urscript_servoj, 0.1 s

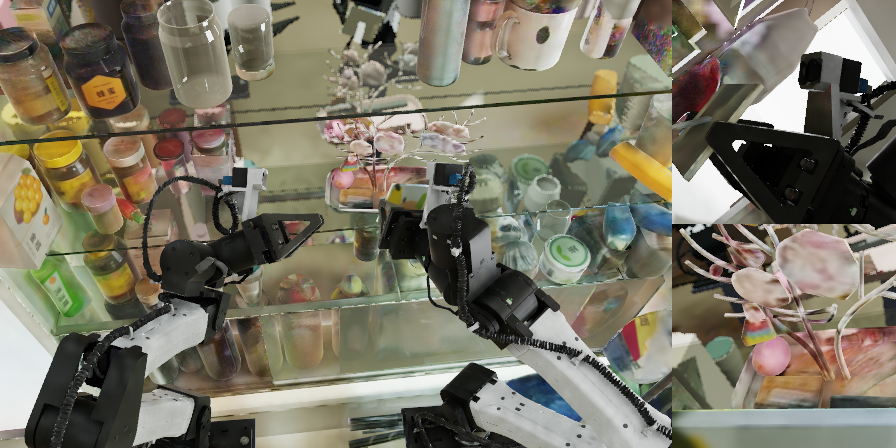R joints 38 33 46 -30 24 25, 233 -133 405, 94 23 -27, 14 -94 -30, 71. L joints -21 64 21 76 55 -84, 201 6 425, 16 -94 32, -60 17 79, 24. Camera -311 6 1058, 62 -4 -78, -7 -100 -1
servoj([0.6605, 0.5801, 0.7995, -0.5151, 0.4118, 0.4400]) # right
rq_move(63) # right
servoj([-0.3635, 1.1181, 0.3741, 1.3291, 0.9624, -1.4743]) # left
rq_move(189) # left

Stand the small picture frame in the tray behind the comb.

servoj([0.7048, 0.6283, 0.7800, -0.5943, 0.6309, 0.3368]) # right
rq_move(91) # right
rq_move(182) # left
